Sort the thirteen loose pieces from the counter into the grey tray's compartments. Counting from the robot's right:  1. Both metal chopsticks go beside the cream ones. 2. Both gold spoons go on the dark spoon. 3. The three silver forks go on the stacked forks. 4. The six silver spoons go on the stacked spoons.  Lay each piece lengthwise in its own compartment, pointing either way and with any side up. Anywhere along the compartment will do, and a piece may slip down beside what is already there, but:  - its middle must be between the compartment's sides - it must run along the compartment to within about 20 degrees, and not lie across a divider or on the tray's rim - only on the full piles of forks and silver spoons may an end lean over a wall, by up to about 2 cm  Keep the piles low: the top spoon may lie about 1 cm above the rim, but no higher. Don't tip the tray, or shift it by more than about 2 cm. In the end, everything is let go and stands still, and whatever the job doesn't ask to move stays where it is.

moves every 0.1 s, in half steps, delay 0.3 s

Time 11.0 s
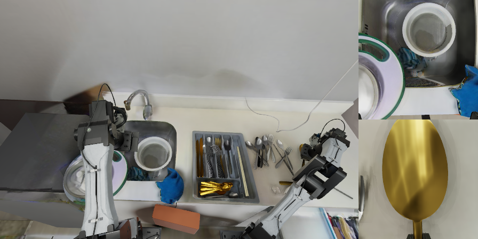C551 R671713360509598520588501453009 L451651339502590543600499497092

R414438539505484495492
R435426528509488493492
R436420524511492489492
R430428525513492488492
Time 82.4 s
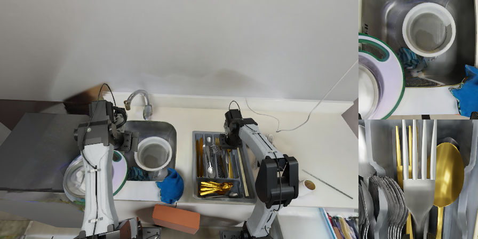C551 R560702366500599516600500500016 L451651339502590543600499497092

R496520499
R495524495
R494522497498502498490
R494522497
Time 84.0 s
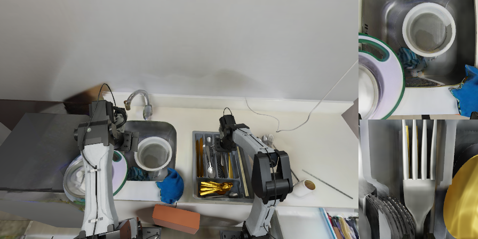C551 R559712368500598518600501500016 L451651339502590543600499497092

R495498495
R495498495
R495498495
R495498495
R495498495
R496496499
R496496497
R496496497
R496496497
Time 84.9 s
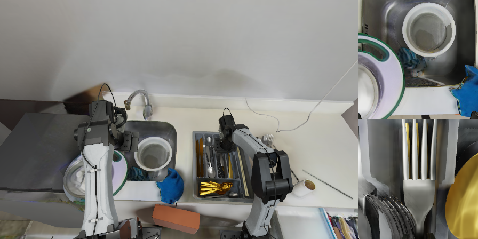C551 R559713368500598517600500499016 L451651339502590543600499497092

R496496497
R496496497
R498496496
R498496496
R498496496
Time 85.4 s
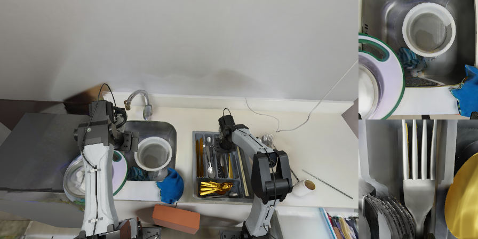C551 R559713368501598518600499498016 L451651339502590543600499497092

R498496496
R498496496
R498496498
R498496498
R498496500
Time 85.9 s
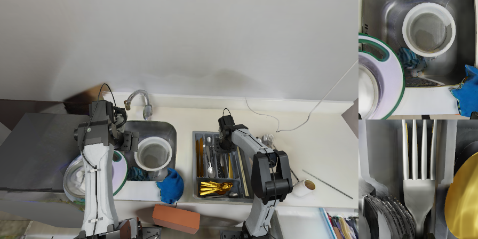C551 R559713368501598518600499498016 L451651339502590543600499497092

R498496500
R498496500500500500514
R498496498500500500507
R498496500500500500505
R502494502
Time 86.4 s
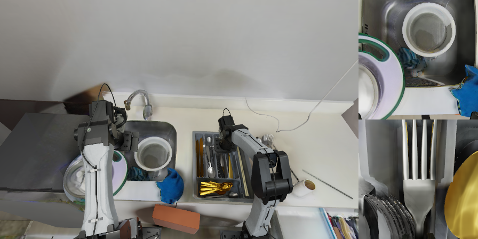C551 R559713368501598518600499498017 L451651339502590543600499497092

R504492503
R504492503
R504492503
R503470512508502501500
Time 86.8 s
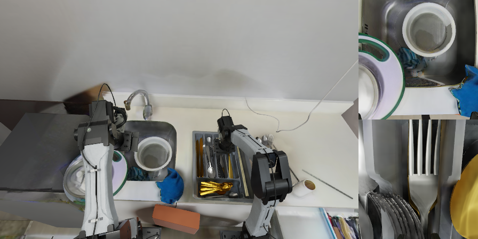C551 R558713367501598517600499499023 L451651339502590543600499497092

R502446520514502502500
R503430522521502504500
R501418524523502505500
R506412517512504503500
R510410513500508500500
R536418532502520498500
R563434551508532497500
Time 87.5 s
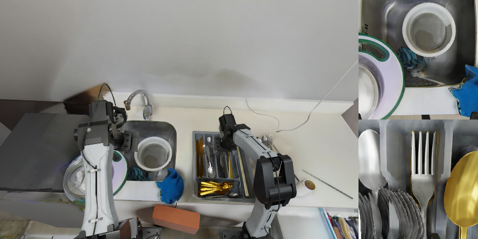C551 R558706367501598522600500499023 L451651339502590543600499497092

R576462547503536496500
R592486541501538494500
R595492539503538492500
R603492536505538491500
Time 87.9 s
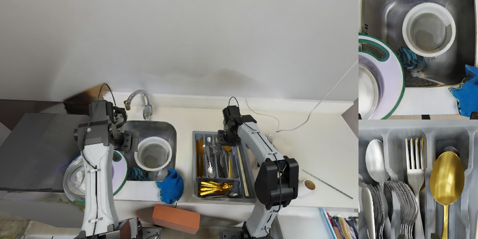C551 R563694369502598520599500489023 L451651339502590543600499497092

R578490529505528491500
R580492524505528491500
R588492526505532491500
R600492526505536491500
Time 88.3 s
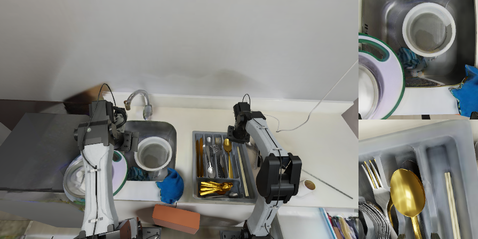C551 R575694373507598519596498473023 L451651339502590543600499497092

R614494522505540491500
R613494516505540489500
R611492515505540489500
R610492511505540489500
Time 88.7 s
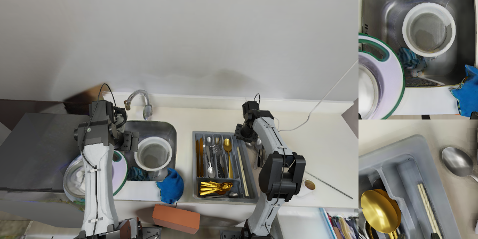C551 R586694375512597519591497459023 L451651339502590543600499497092

R612492506505540489500
R613494500505540489500
R612494496503540490500
R614492494503540490500
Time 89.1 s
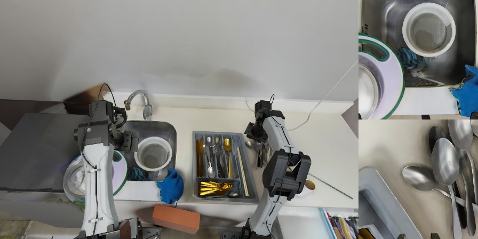C551 R601694375518597518582495443023 L451651339502590543600499497092

R614492492503540490500
R613492486505540489500
R611494482505540489500
R610494480503540490500
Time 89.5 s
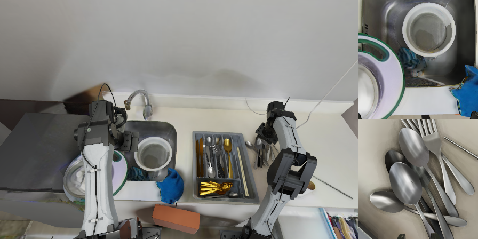C551 R619694373525596514567494426023 L451651339502590543600499497092

R610494478503540490500
R609494472503540490500
R609494468503540490500
R608494463503540488500
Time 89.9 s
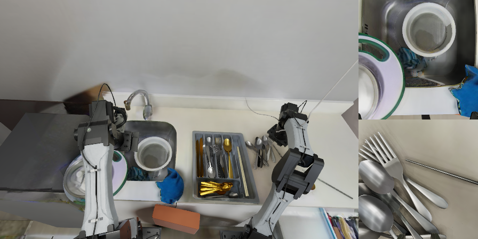C551 R633694370529595511552493415023 L451651339502590543600499497092

R606496461503540488500
R604496457501540490500
R603494455503540490500
R603494451503540488500
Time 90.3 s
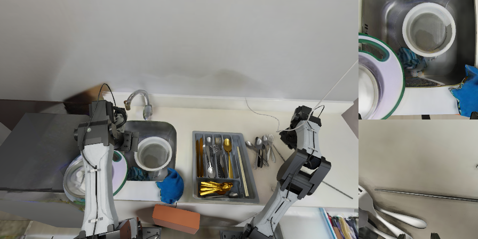C551 R647694364533594506535494406023 L451651339502590543600499497092

R602494447501540488500
R600494445501540488500
R598496442501542490500
R595496438501542490500
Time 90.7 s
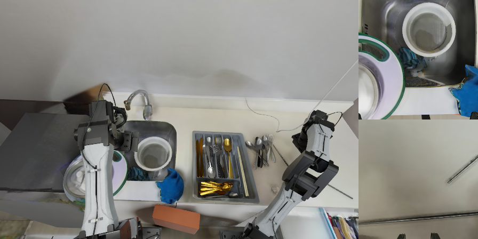C551 R661694356536593501516494401023 L451651339502590543600499497092

R593496434501542488500
R590496430501540488500
R588496429501540490500
R587498425501540490500
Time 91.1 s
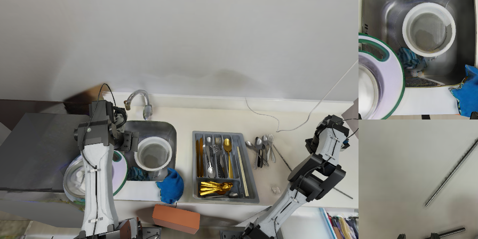C551 R673694348538592495497495400023 L451651339502590543600499497092

R585500423501542488500
R581500422499542490500
R579510422499542490500
R579518424499540488500
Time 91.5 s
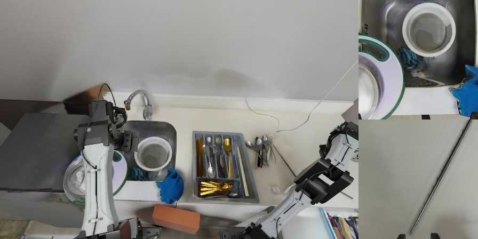C551 R684694337539591489478498403023 L451651339502590543600499497092

R575526422499540490500
R558518445499530490500
R544528462497522492500
R533534474497516492500
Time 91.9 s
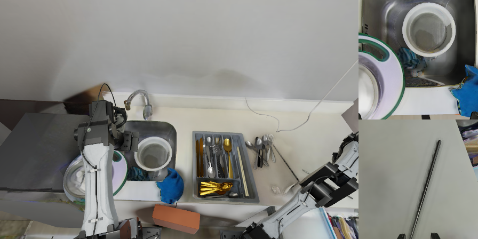C551 R694696326538591482459499409023 L451651339502590543600499497092

R530544482495512495500
R519542477492510499500
R519542473492512501500
R519542473492512501500
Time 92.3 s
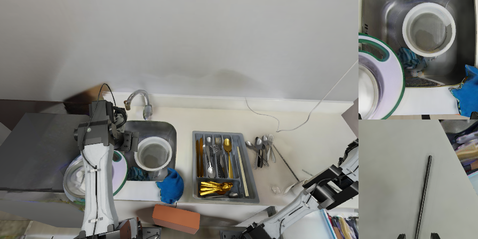C551 R698700323539590481452502412023 L451651339502590543600499497092

R519540475492512499500
R521536475492510499500
R521532475494508497500
R521534475494508497500
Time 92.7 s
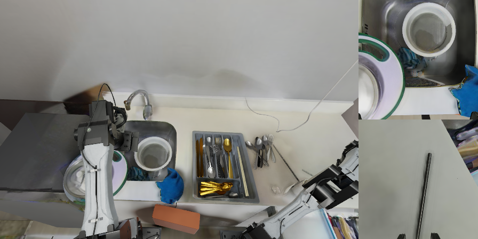C551 R698704323537591479450500413023 L451651339502590543600499497092

R517532474492506499500
R515526474492506499500
R517526474492506499500
R515524474492506499500
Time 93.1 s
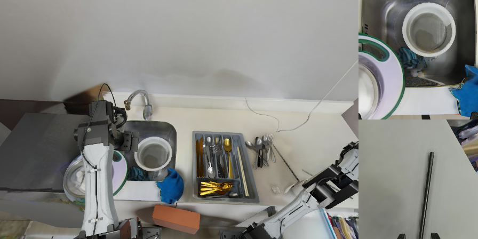C551 R699707323537590479449501414023 L451651339502590543600499497092

R515522474492506499500
R515522474492506499500
R515520474492506499500
R515520474492506499500
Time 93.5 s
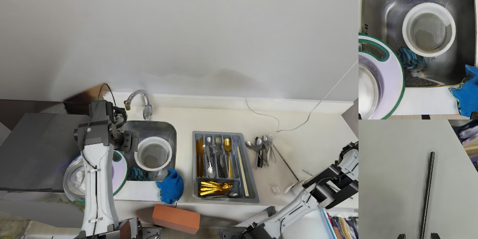C551 R699708323537590479449501414023 L451651339502590543600499497092

R515520474492506499500
R515520474494506499500
R515520474494506499500
R511518476494506501500
R510514481494504501500
R510512485494504501500
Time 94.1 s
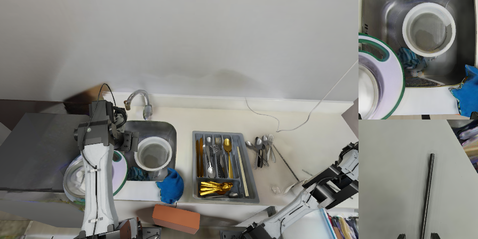C551 R700709322538590478449500414023 L451651339502590543600499497092

R510510485494504499500
R510506485
R512500486
R510500487
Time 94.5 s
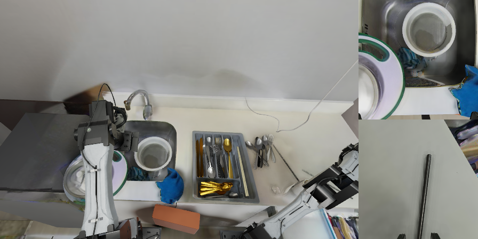C551 R700710322537590477448499414023 L451651339502590543600499497092

R510500487
R510502487
R510502487
R510500487
R510502487
R510502487
R510502487
R510500487
R510500487
R511502489
R509502491
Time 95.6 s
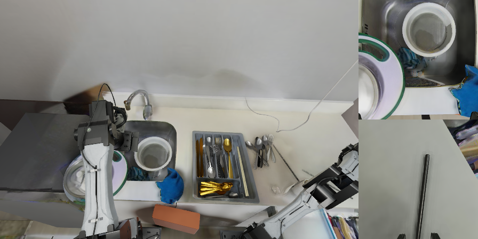C551 R700710322537590476448498415023 L451651339502590543600499497092

R515510476498514498500
R524516463498526500500
R524528467500524498500
R524532483501516494500
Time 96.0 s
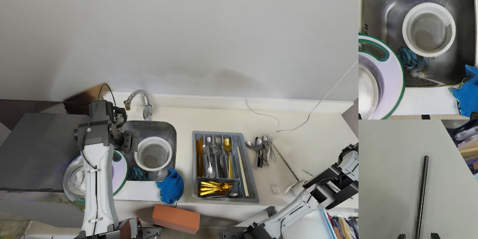C551 R700710321537590475448498415023 L451651339502590543600499497092

R516526496501508494500
R506530497
R501532496
R500532496
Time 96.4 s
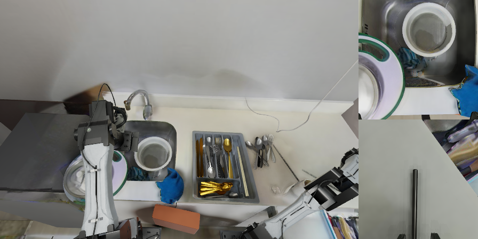C551 R703714317535590473439500421023 L451651339502590543600499497092

R500532498
R500530498
R500530500
R500526498
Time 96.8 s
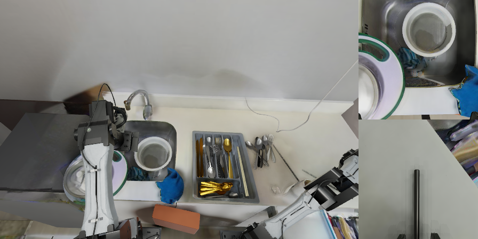C551 R703717317535590473439500421023 L451651339502590543600499497092

R500524498
R500520498
R498518498
R498516498
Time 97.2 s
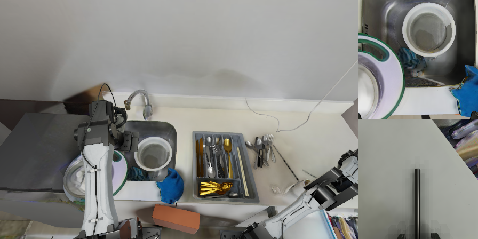C551 R704719317535590473438500421023 L451651339502590543600499497092

R498514498
R500512500
R500512500
R500512500
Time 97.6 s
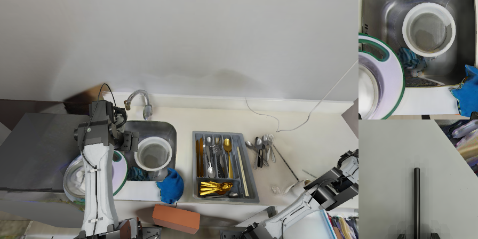C551 R704720317535590472438500421023 L451651339502590543600499497092

R500512500
R500510500
R500510500
R500510500
R500510500
R500510500
R500510500
R500510500
R500510500
R500510500
R500510500
R500510500
R500510500
R500510500
R500510500
R500510500
R500510500
R500510500
R500516500
R500520500
R498520500
R496520499
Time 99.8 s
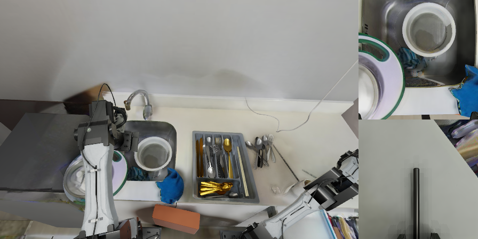C551 R704720317535589472438499421023 L451651339502590543600499497092

R494520499
R494520499
R494520499
R494520499
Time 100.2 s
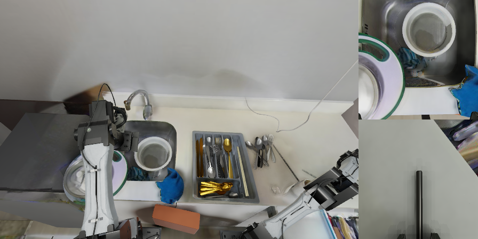C551 R704720317536589471438500421023 L451651339502590543600499497092

R494520499
R494520499
R494518499
R494514499499498506477
R494508499499498506477
R492506499501498506495
R494502499
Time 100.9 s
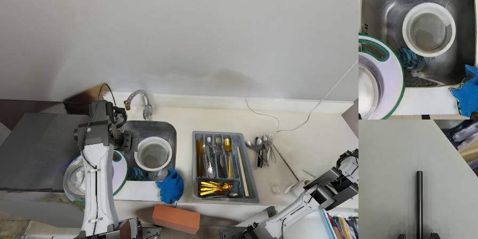C551 R705720318537588471438500421006 L451651339502590543600499497092

R494502499
R494502499501498506500
R494502499
R494502499
R494502499
R494502499
R494502499
R494502499
R500490502502498502497
R505476505504498500497
R507458507505498495497
R511442509509498491497
R507418507505496495497
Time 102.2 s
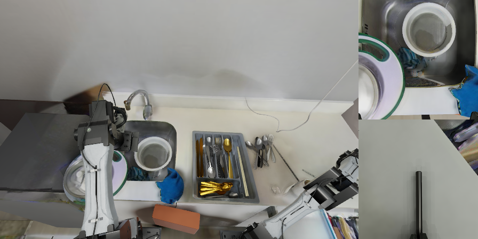C551 R705720317537588471438500421004 L451651339502590543600499497092

R500396504502492502497
R502362520505476495497
R496352533509460491497
R474368550507452493497
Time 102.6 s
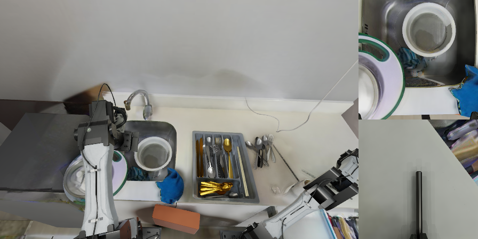C551 R702716316532589469439494421004 L451651339502590543600499497092

R458362566509448491497
R461374563511456489497
R455400564511456489497
R449420561509456491497
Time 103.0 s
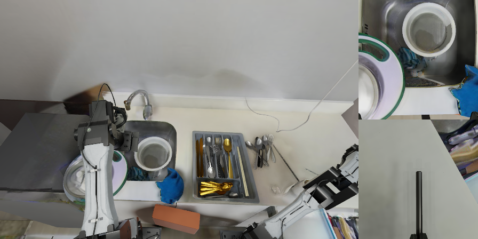C551 R699706322536590475454494411004 L451651339502590543600499497092

R448428553507460493497
R445426559509458493497
R443424561511458491497
R448424553511462491497
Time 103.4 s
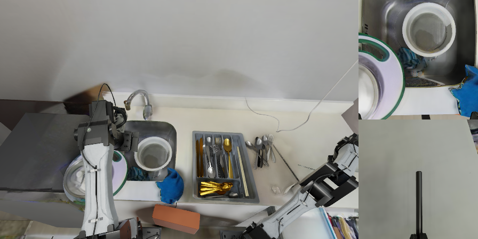C551 R691703332540590483473494404004 L451651339502590543600499497092

R444424555511460493497
R440426556511458493497
R446428551511460493497
R438428552511458493497
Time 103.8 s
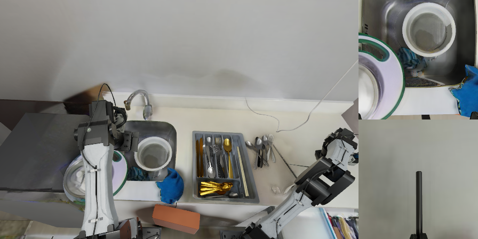C551 R682703340541591491490494401004 L451651339502590543600499497092

R436428552511456493497
R439428548511460493497
R435428548513460492497
R431430547513458492497
